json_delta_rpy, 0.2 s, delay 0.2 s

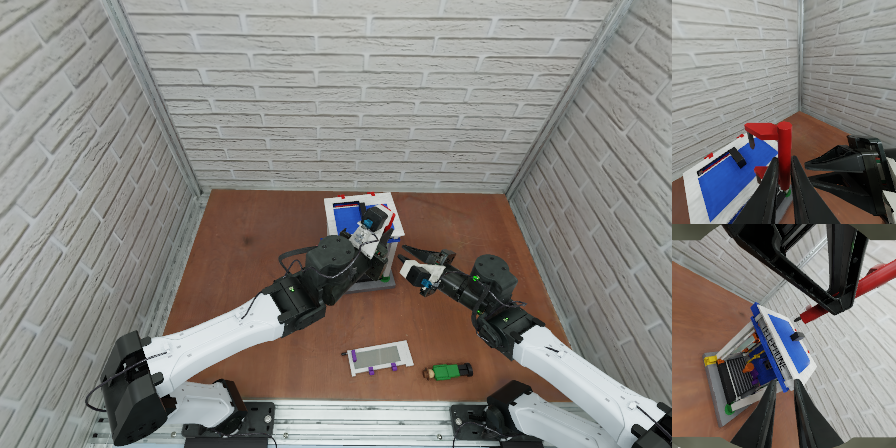R 286 -89 282, 68 73 -12, 54 -38 75, 17. L 285 -31 363, 77 -63 -11, -64 -77 -8, 11. Camera -121 68 897, 62 0 -78, 1 -100 1

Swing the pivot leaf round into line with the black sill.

{"right": {"position": {"x": -10.3, "y": 15.6, "z": 0.4}, "rotation": {"roll": -3.3, "pitch": -7.6, "yaw": -1.8}}, "left": {"position": {"x": -5.8, "y": 16.9, "z": -3.3}, "rotation": {"roll": 0.5, "pitch": 0.7, "yaw": -2.4}, "grip": 0.00}}
